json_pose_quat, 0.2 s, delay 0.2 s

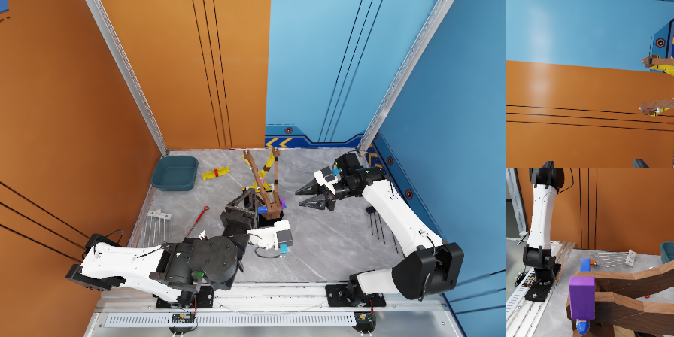R 219 -93 315, -14 98 -15, 99 14 -1, 38. L 136 57 448, 94 -34 -2, -5 -8 -100, 48. Camera -129 51 876, 64 1 -76, 0 -100 -1
{"right": {"position": [0.219, -0.093, 0.315], "rotation": [0.494, -0.500, -0.569, -0.427], "gripper": 0.038}, "left": {"position": [0.136, 0.057, 0.448], "rotation": [0.374, -0.435, 0.565, -0.593], "gripper": 0.048}}

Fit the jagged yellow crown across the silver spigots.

{"right": {"position": [0.221, -0.098, 0.321], "rotation": [0.499, -0.499, -0.564, -0.428]}, "left": {"position": [0.190, 0.053, 0.428], "rotation": [0.372, -0.519, 0.505, -0.581]}}
